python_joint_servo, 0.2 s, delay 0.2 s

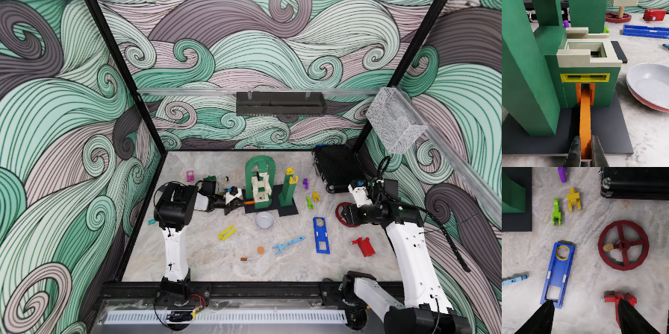R joints -10 59 59 -63 -8 -16, 236 -321 190, 47 6 -88, 13 -99 0, 60. L joints -9 123 54 19 64 47, 374 91 23, 13 -94 -33, -99 -14 0, 10. Camera -126 57 887, 64 0 -76, 0 -100 0
right.servo_j([-0.174, 1.028, 1.027, -1.106, -0.145, -0.274])
right.gripper.move(0.060)
left.servo_j([-0.163, 2.145, 0.944, 0.328, 1.125, 0.821])
left.gripper.move(0.010)

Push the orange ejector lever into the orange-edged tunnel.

left.servo_j([-0.193, 2.155, 0.943, 0.392, 1.102, 0.758])
left.gripper.move(0.007)
